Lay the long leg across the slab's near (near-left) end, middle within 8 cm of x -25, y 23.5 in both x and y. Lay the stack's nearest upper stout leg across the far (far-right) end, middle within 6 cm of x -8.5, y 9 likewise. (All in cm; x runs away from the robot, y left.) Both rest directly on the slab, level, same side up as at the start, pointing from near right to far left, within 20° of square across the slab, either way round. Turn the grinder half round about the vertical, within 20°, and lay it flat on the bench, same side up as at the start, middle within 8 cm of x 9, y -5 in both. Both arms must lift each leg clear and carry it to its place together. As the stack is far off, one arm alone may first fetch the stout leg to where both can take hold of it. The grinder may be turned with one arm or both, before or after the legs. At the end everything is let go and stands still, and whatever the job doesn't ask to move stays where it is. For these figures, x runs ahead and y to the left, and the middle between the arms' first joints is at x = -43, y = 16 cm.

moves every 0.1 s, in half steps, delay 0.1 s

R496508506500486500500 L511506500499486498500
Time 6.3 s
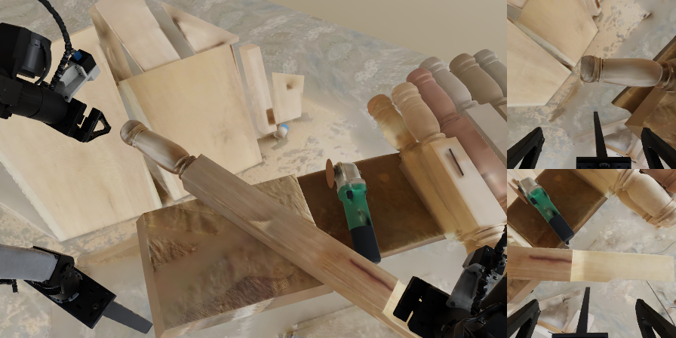C560 R574651275524588540585500447093 L421652367524588540586500448094

R494516511497472499500 L524514501496474495500
R488524518496458500500 L536520503495460493500
R485526523496448500500 L538520509496448491500
R484528525497444499500 L534518515498440490500
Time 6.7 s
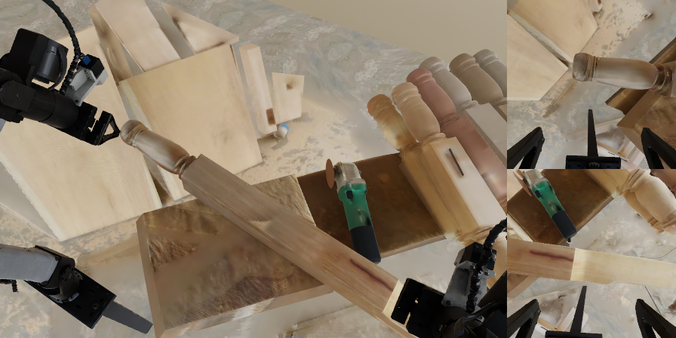C560 R573654277519589541592498460093 L427655365521590539591497458094

R482530524498442501500 L533522519498436490500
R480528525498440501500 L532524522498434490500
R478528526498438501500 L534524521498432490500
R477528524498438501500 L531522520498432490500
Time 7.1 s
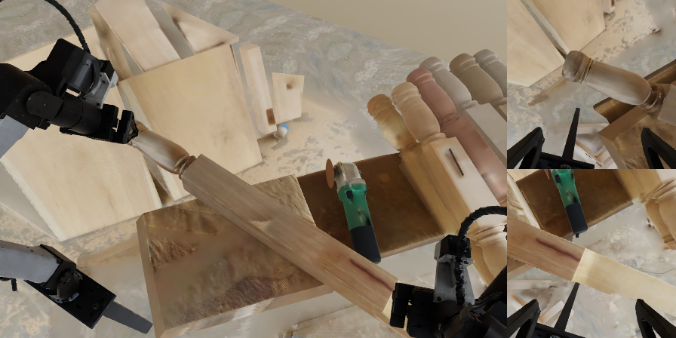C560 R572658280509590542599497486093 L433659365514591540598493483094

R474530523499438503500 L531522518499432492500
R474530521499438503500 L531518518501432491500
R471532520497438503500 L532514517501434491500
R469532519495438504500 L532508516503434490500
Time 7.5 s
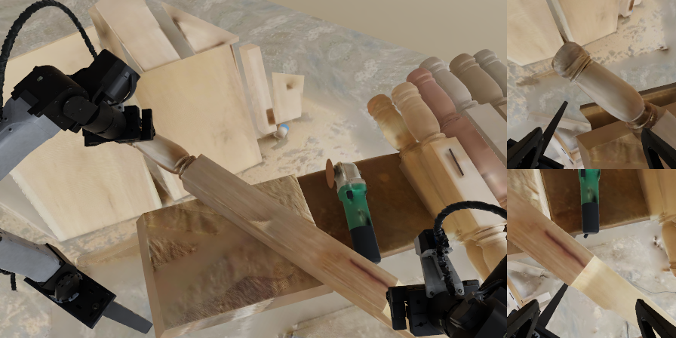C560 R571663284499591541599495513093 L440665366504592539599491511094

R468532517496438506500 L531508514503434490500
R465528516496438506500 L529512508501434491500
R465524516498438505500 L526514507500434494500
R464518518498438505500 L526516505498436494500
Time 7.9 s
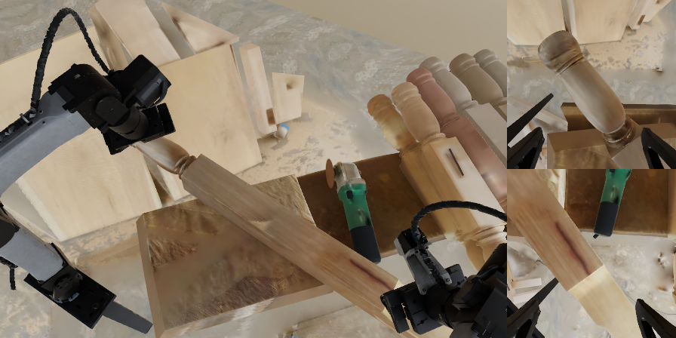C560 R569669286489593536592496540093 L448668368498593538591486538094

R466516517500440504500 L523516504498436494500
R470508512500454504500 L510510503499452498500
R471508507500460506500 L507508502500456500500
R472504506500462506500 L504506500498460501500
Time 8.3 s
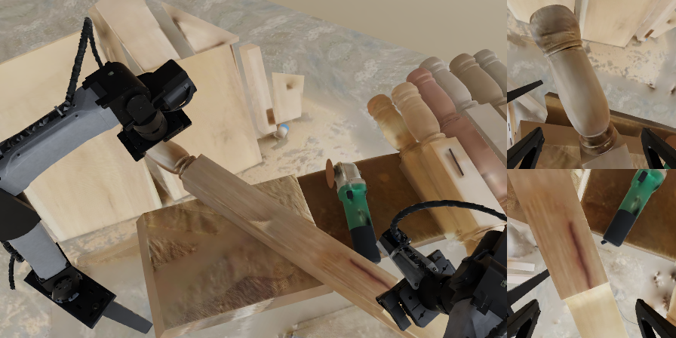C560 R568672289482594530580496560093 L453671368493594534579484560094

R472504506498464507500 L509506501498462501500
R474504504499470509500 L504506499499470503500
R473502502497474510500 L499506496500474504500
R473500502497476510500 L499506496500476504500
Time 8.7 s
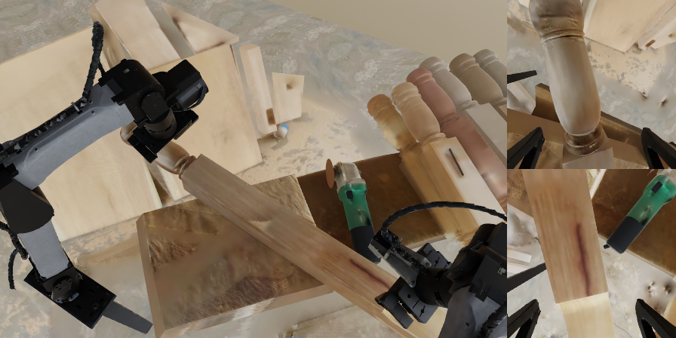C560 R567674290479594527571496571093 L456672369491594532569482571094

R473502502497476510500 L502504499500476504500
R473504502497474510500 L503508501498476505500
R474504499497478510500 L499508498498478505500
R478498498497484510500 L494504496498486507500
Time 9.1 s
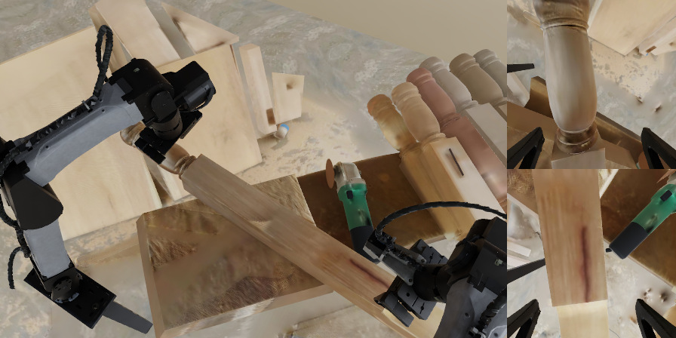C560 R566676292476594524563496578093 L459674369489595531561482578094

R477494496497490510500 L491500493498490507500
R479492495497492510500 L490498495498494507500
R478494493497494510500 L490498495498496507500
R478494493497496510500 L490500497499498509500
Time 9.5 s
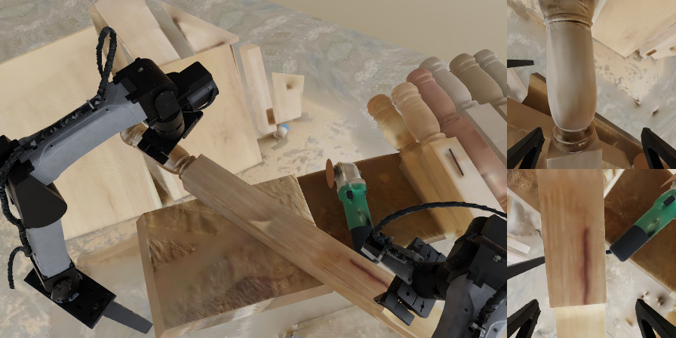C560 R565676292475594523560496580093 L459673369489595530558482579094

R481496495497496510500 L490502497499498509500
R486496497498498507500 L490502497498498507500
R493498498 L491500499
L494498500
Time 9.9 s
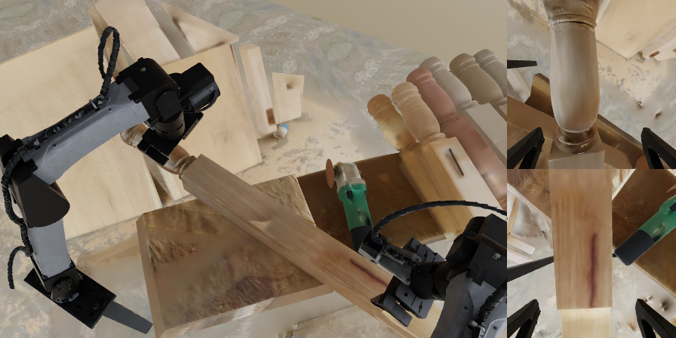C560 R563675291472593522559499581093 L458674368486595529558484580094

L496498501
hold
hold
hold
